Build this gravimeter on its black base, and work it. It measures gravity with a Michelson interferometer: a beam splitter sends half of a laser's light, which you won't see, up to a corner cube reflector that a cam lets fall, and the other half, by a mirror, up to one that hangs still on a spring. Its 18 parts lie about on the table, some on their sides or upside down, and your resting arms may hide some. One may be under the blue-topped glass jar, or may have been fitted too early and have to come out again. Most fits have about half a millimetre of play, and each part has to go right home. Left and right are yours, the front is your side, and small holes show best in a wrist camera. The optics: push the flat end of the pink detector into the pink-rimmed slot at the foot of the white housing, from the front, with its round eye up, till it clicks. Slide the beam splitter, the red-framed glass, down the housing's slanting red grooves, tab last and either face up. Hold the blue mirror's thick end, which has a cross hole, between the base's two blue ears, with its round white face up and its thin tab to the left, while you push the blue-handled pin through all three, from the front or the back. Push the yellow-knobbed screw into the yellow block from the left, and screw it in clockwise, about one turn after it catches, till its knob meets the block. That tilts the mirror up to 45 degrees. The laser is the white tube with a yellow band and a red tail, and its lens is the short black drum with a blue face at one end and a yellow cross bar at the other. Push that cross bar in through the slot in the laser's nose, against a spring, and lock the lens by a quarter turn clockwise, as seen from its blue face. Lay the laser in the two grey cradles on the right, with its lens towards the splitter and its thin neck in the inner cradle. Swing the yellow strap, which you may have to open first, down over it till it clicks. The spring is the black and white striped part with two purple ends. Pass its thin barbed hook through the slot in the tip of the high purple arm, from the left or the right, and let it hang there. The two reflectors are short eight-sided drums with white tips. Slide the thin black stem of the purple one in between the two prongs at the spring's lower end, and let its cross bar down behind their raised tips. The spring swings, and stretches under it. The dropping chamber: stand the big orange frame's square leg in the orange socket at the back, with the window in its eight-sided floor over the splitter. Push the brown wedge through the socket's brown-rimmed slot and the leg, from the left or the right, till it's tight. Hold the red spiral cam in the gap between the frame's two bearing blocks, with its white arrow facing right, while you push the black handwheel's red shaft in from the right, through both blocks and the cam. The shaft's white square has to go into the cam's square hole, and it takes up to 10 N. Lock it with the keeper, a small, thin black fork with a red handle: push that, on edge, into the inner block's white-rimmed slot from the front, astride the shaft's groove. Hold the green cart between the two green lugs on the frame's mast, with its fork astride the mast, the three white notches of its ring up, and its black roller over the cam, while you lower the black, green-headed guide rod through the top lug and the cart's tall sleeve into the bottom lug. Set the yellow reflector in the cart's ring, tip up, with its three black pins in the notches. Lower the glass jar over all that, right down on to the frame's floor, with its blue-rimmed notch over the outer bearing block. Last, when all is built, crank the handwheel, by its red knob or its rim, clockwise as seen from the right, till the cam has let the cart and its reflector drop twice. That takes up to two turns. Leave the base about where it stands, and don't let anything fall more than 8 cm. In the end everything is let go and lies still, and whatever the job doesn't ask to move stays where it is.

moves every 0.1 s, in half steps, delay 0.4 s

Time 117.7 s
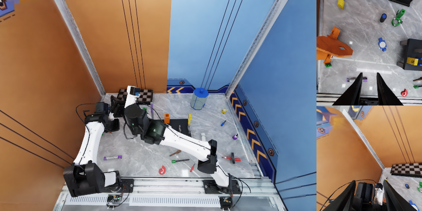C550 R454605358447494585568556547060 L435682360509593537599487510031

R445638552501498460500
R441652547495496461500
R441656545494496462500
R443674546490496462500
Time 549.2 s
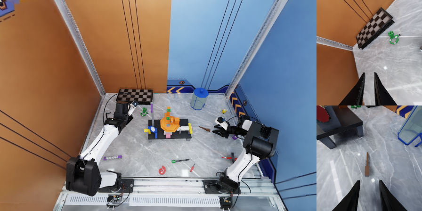C550 R601713372435562544553496585041 L446675385488563577570560462020

R486538495493498503500
R481542492493498503500
R478544490491496503500
R479542488491496503500
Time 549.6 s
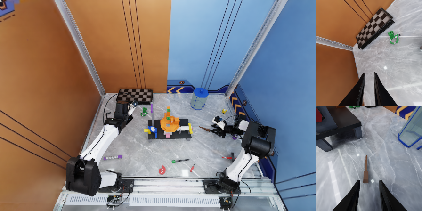C550 R598715374435562545554495584041 L446675385488563577570560462020

R485538490491498503500
R492536490493500503500
R494532491494500501500
R495532489494500501500
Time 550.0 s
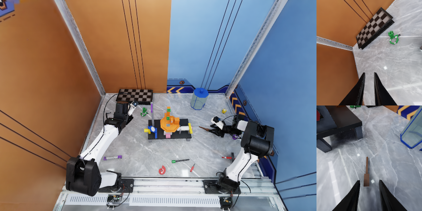C550 R596716375435562544553496585041 L446675385488563577570560462020

R493532488493500503500
R493532488493500503500
R495528489493500503500
R498516496
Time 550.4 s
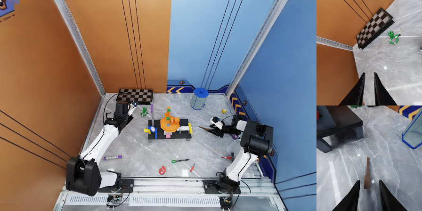C550 R595717375434562543552496585041 L446675385488563577570560462020

R500506500
hold
hold
hold
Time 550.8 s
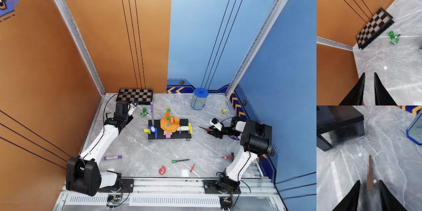C550 R594721373433562542553499585041 L446675385488563577570560462020

hold
R500500500498500499460
R500500500498500499460
R498500499500500500483
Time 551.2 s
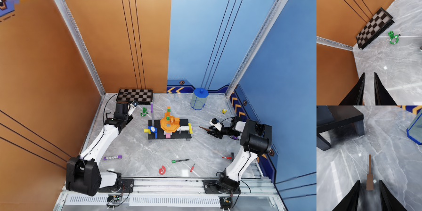C550 R594721373433562542553499585041 L446675385488563577570560462020

R501500498500500500489
R501500498498500499489
R501500498500500500489
hold
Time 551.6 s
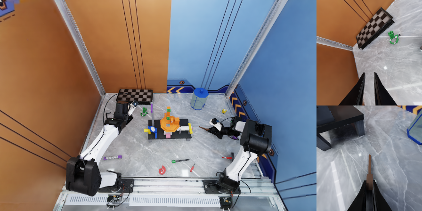C550 R594721373433562541552499585012 L446675385488563577570560462020

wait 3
R501472498
R501444498
R490434483482502498490
R482426476467502495490
R458414498473494489490
R434408519482484488490
R415398547503474492490
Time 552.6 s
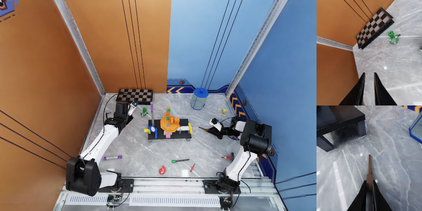C550 R593720372433563539552503585012 L446675385488563577570560462020

R409388567519470496490
R403394572531468504490
R396404568534464513490
R382430550528460523490
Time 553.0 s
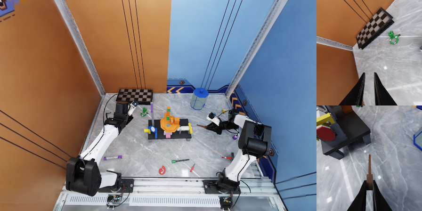C550 R586708374434569528547509588012 L446675385488563577570560462020

R372448536523456530490
R369476508512458532490
R370492489503460531490
R391508475495466525490
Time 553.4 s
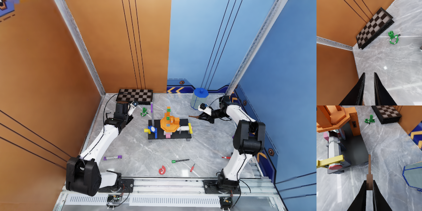C550 R571693386429566526530494595012 L446675385488563577570560462020

R410512473493472522490
R442504497496482517490
R465496520498490513490
R482486527502496511490
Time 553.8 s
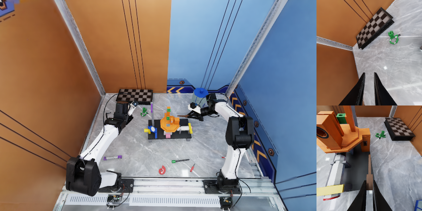C550 R551694386418556510510496599012 L446675385488563577570560462020

R489480519505498511490
R491478506504498508490
R492478504504498508490
R494478506504498508490
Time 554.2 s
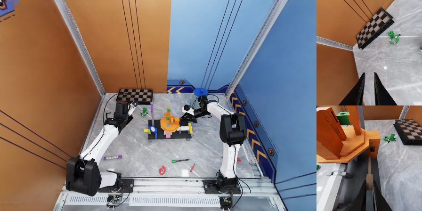C550 R542698385415553500501501600012 L446675385488563577570560462020

R492478504504498508490
R494480506504498508490
R495486504504498505490
R496492502
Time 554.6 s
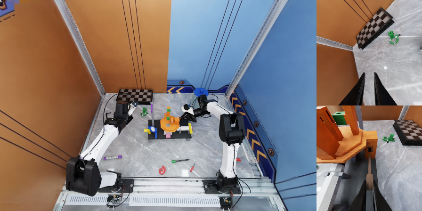C550 R542698386415552500501501600012 L446675385488563577570560462020

hold
hold
hold
hold
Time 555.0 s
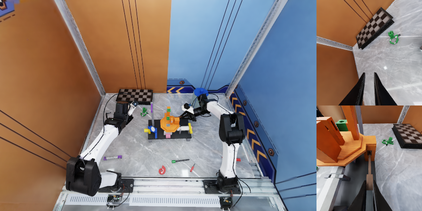C550 R541696387413550500500500600012 L446675385488563577570560462020

R498502499
R494502498
R494502498
R496502499
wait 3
R502500501
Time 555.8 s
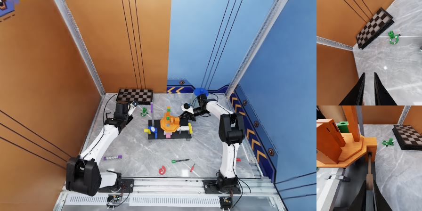C550 R540696387413549500499499600012 L446675385488563577570560462020

R500500500
hold
hold
hold
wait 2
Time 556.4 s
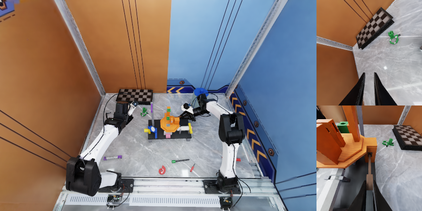C550 R540696387413549500499499600012 L446675385488563577570560462020

hold
hold
hold
hold
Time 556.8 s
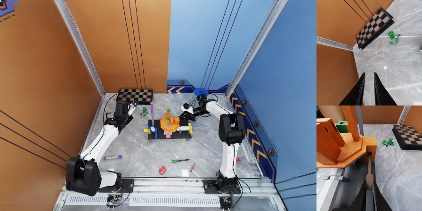C550 R540696387413549500500499600012 L446675385488563577570560462020

R499496502
R496496502
R496496502
R498496503
R499496504
R499496504
R499496504
R498494503
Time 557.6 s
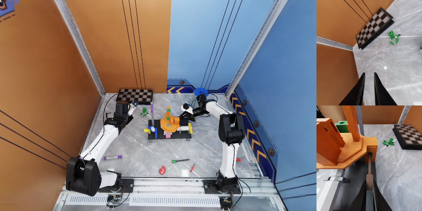C550 R539696386413549500499500600012 L446675385488563577570560462020

R495494504
R493492503
R489492502
R486490503
R482492502
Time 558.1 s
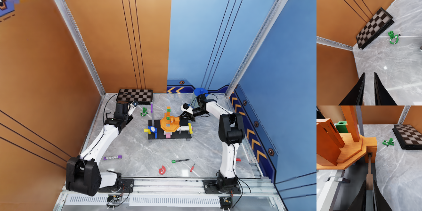C550 R539696387413549500500500600012 L446675385488563577570560462020

R480494501
R482496502
R484496502
R484496502499500502490
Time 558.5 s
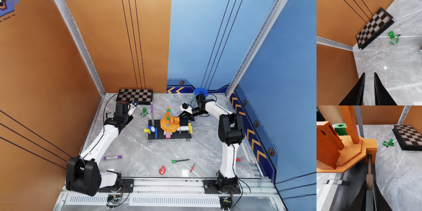C550 R537695387413549500500500600012 L446675385488563577570560462020

R484496502
R483498500
R480498501
R482498502
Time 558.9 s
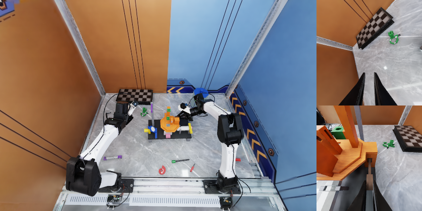C550 R534695387413550500499500600012 L446675385488563577570560462020

R481500499
R481500499
R483502500
R481502499
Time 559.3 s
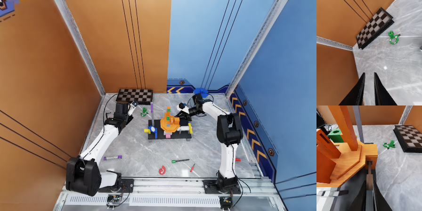C550 R532695387413550499499501600012 L446675385488563577570560462020

R483504500
R484504499
R488504499
R491504499
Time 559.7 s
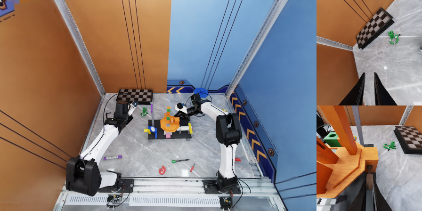C550 R529695387413550499499501600012 L446675385488563577570560462020

R493504500
R493504500
R491504499
R491504499
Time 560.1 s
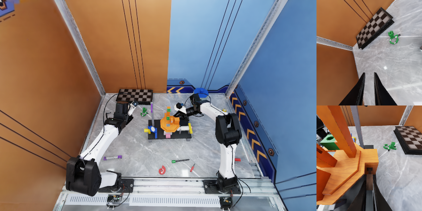C550 R528695387413550499500502600012 L446675385488563577570560462020

R493504500
R493504500
R493504500
R493504500
R494502501
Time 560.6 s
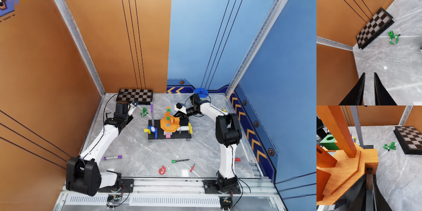C550 R528695387413549499500501600012 L446675385488563577570560462020

R488500497
R481498492502496504490
R475494490502494504490
R470490487503492507490
R464488485502488508490
R461486483503488509490
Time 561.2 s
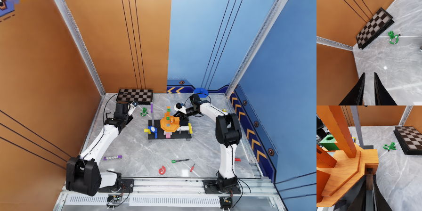C550 R528695387413549500500501600012 L446675385488563577570560462020

R453484480503486509490
R448480477504484512490
R443478474505482513490
R435476471504480515490
R437476472504480515490
R437476472504480515490
R437476472504480515490
R437476472504482515490
R445478475504484512490
R451482479504486512490
R457484481503486509490
R464486485503488509490
R471490490503490507490
R477492492501492506490
R482494495501494506490
R483496496502494504490
R489498498501496503490
R493500500501498503490
R499502502500500500490
R502504504
R501504503
R501504503
R501504503
R501504503
R501504503
R501504503
R501504503
R501504503
R501502503500500500514
R501502503500500500509
R501502503500500500507
R506504502
R511504505
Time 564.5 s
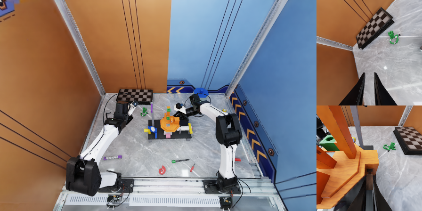C550 R527695387413549500500500600013 L446675385488563577570560462020

R509504504
R506504502
R506504502
R506506502
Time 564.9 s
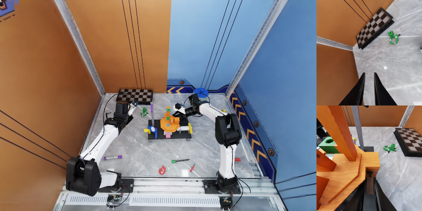C550 R526695387413549500499499600021 L446675385488563577570560462020

R523494501
R542482499
R550466500497502498500
R552456499496502499500
R538436504497504498500
R529420507497506498500
R519394508503506495500
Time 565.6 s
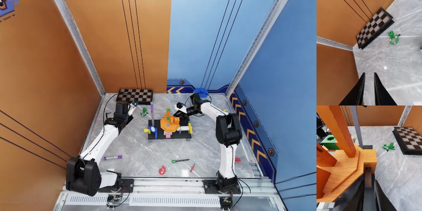C550 R530694388413550501501500600021 L446675385488563577570560462020

R516378506508506491500
R503368488516504484500
R493364471521500480500
R474374439524494475500
